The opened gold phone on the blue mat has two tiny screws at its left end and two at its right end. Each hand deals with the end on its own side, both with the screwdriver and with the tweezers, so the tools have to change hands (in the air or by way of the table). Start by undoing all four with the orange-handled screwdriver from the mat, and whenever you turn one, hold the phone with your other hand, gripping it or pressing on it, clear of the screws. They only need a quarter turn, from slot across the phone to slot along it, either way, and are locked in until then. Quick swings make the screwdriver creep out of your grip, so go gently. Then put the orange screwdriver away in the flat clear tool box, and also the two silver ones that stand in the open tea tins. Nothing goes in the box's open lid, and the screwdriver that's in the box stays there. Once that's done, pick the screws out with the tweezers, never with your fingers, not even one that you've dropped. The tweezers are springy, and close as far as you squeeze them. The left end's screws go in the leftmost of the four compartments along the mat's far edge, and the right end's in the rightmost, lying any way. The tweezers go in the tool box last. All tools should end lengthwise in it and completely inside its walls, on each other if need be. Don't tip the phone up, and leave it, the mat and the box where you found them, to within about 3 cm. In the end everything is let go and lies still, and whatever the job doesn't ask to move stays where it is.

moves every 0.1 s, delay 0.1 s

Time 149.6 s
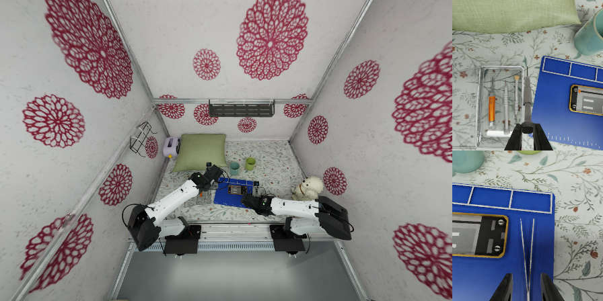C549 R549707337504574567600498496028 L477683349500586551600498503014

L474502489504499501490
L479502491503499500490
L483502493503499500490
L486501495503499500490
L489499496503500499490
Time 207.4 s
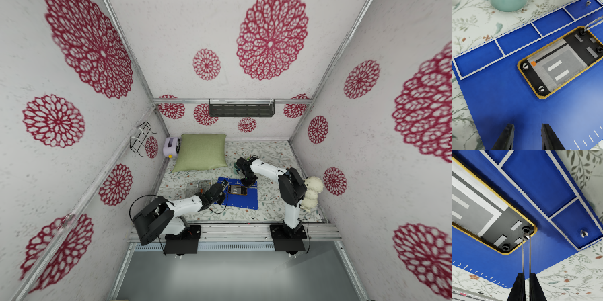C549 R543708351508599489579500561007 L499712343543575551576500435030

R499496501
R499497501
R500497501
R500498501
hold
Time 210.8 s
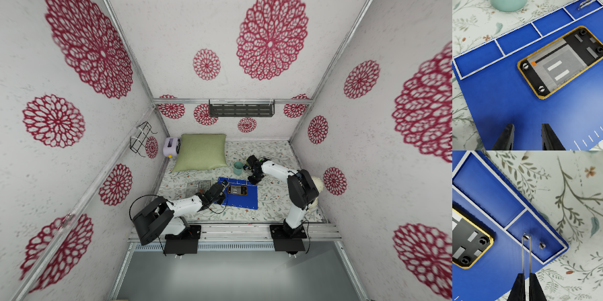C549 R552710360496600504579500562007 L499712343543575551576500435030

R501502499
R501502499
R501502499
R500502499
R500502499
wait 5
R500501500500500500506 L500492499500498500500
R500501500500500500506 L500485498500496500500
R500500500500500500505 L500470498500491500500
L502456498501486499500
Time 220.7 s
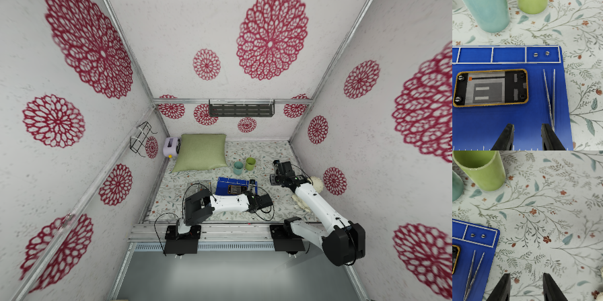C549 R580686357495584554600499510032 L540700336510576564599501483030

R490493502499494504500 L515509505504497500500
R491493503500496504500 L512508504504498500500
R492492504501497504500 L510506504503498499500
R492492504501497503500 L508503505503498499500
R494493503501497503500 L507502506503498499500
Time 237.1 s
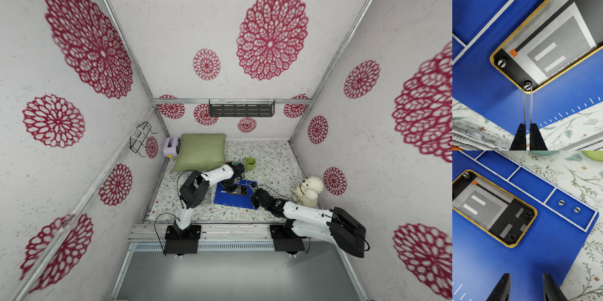C549 R548712338470575559588499547032 L505709344492599492567500425007

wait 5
L500499500
L500497500
L500494500
L500491500
L500490500
L500490500
L500491501
L501493501
L501494501
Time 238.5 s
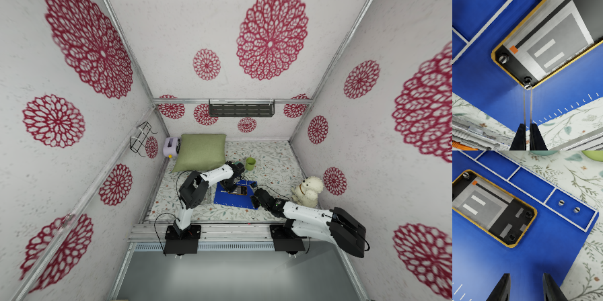C549 R548712338470575559588499547032 L505708344492599492567500425007

L502495502
L502495502
L502496502
L501498500
hold
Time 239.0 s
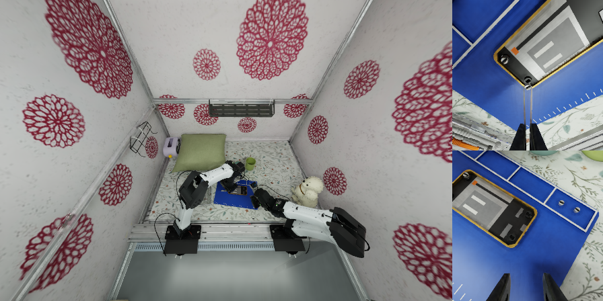C549 R548712338470575559588499547032 L505707345492599493567500425007

hold
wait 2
L500498502
L499496503
L493495512501500498500
L486496521502500497500
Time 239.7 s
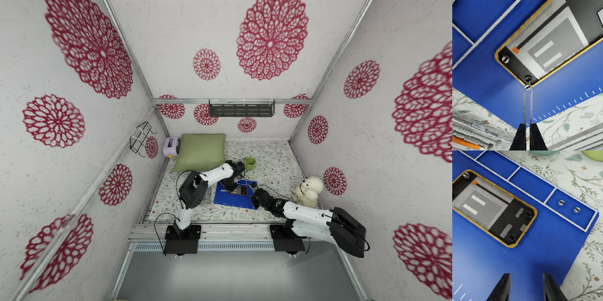C549 R548712338470575559588499547032 L505706345492599493567500425007

L480499531504500496500
L479500536506501494500
L482503535506502494500
L485506531506503494500
L487509526505504495500
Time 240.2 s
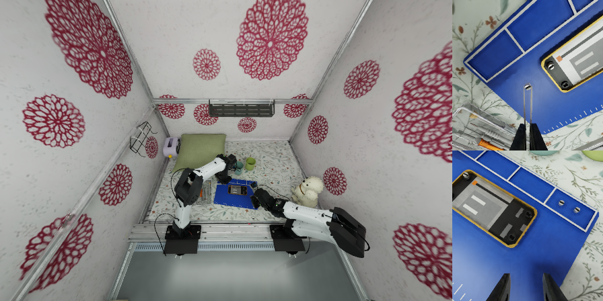C549 R548712338470575559588499547032 L497704358498600497569499428007

L489510523504504495500
L492509519504503495500
L496508514503503496500
L498511509502503497500
L500512507501502497500
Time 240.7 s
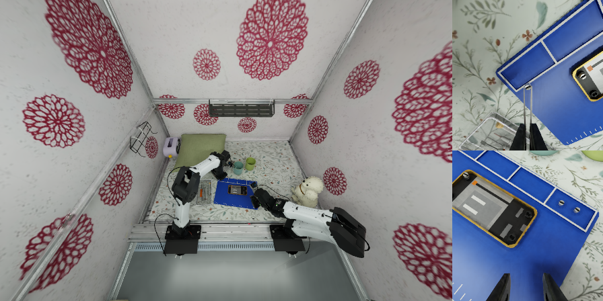C549 R548712338470575559588499547032 L492706366502600502568500426007

L499514506501502498500
L499514506
L499515505500501498500
L500517503
L501520501
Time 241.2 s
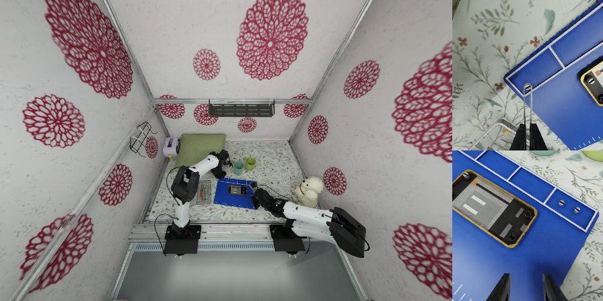C549 R548712338469575559588499547032 L491707369503600505567501426007

L502518499
L502516499
L502515499
L502514498
L501514498
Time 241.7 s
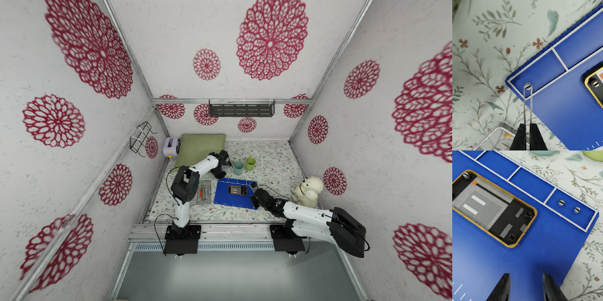C549 R548712338469575559588499547032 L491708369504600506567502425007

L501514497
L501513497
L501510498
L502506500
L501502500
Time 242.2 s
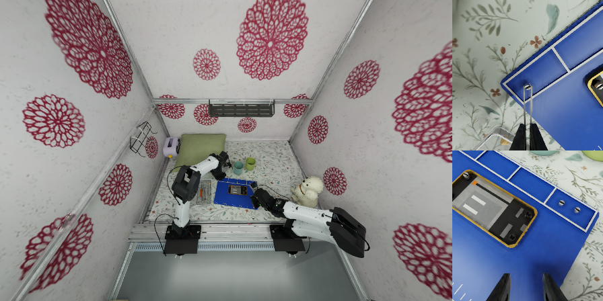C549 R548712338469575559588499547032 L491711369504600504566500425007

hold
hold
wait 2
L500500500500500500506
L500499500500500500506
L500500500500500500505
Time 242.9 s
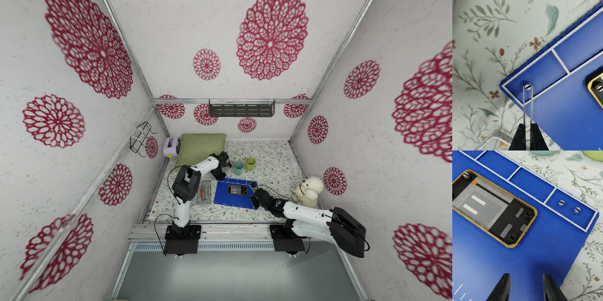C549 R548712338469575559588499547032 L491711369505600504566500425012

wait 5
L500499500
L500497500
L502491498
L504485496499499501500
L515480487497498503500
L526475481496497504500
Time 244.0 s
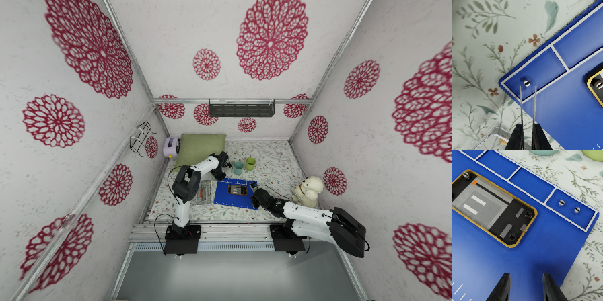C549 R548712338469575559588499547032 L491710368504600502567499425013

L525480480496497505500
L522487475495496506500
L515493476494494508500
L514494479494493508500
L513493483495494507500
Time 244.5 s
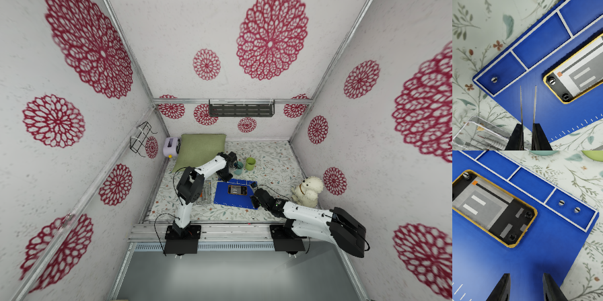C549 R548712338469575559588499547032 L501704361501600498567498426013

L511493484496495506500
L505494488497496505500
L503497490498496505500
L504499491498496505500
L506500491498497505500
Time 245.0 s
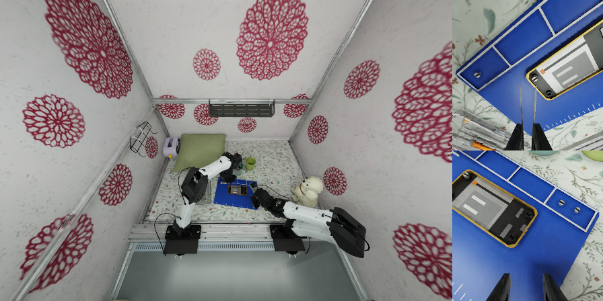C549 R548712338469575559588499547032 L505703357496600493570498429013

L507500492498498504500
L503501495499498503500
L498502498500498503500
L497502499500498503500
L498502499
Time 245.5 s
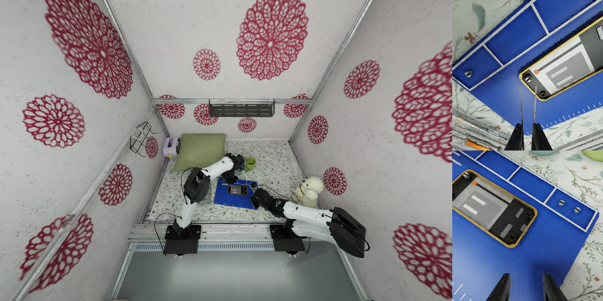C549 R548712338469575559588499547032 L507704355494600492571498430013

L498502498
L498502498
L498501498
L499501498
L498501498
L498501499
hold
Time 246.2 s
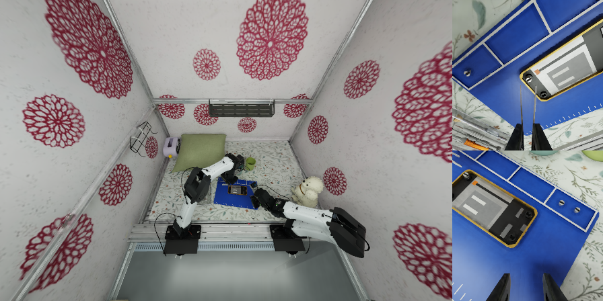C549 R548712338469575559588499547032 L507704355493599491572499431013

hold
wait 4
L501502500
L501505499
L501508498
L501511498
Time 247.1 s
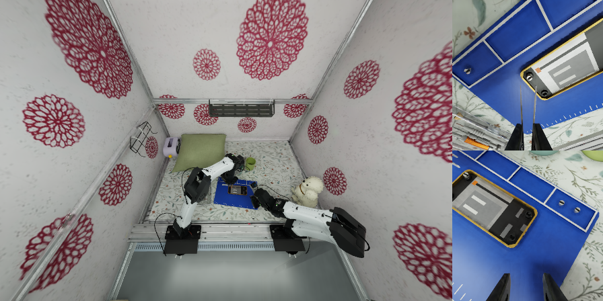C549 R548712338469575559588499547032 L506705355492599491572500431013

L500513498
L500512499
L501511500
L501510501
L502508501
